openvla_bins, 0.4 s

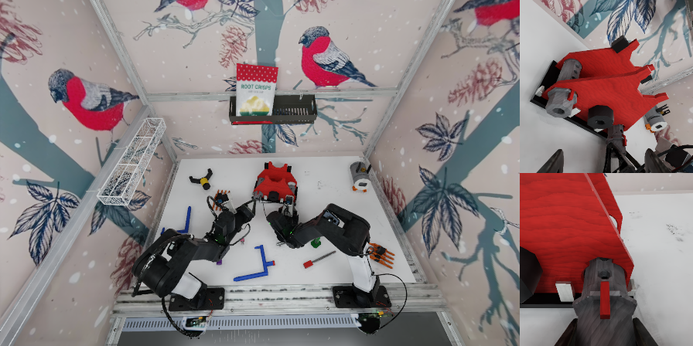R 139 167 972, 23 -48 85, 97 12 -19, 38. L -46 135 873, 46 -54 71, 59 -42 -69, 60. Camera 897, -2 -64 -77

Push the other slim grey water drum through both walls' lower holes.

130 119 135 128 128 128 70 128 128 128 128 128 128 165
